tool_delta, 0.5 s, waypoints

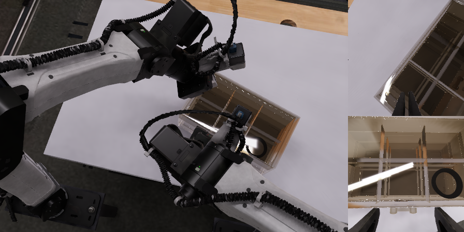R 104 617 149, 35 80 49, 84 -3 -54, 77. L 84 591 289, 62 78 7, 10 1 -100, 5. Camera 709, 0 94 34, 100 0 0

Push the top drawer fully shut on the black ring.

R503494502503502501501 L485501501499494497501
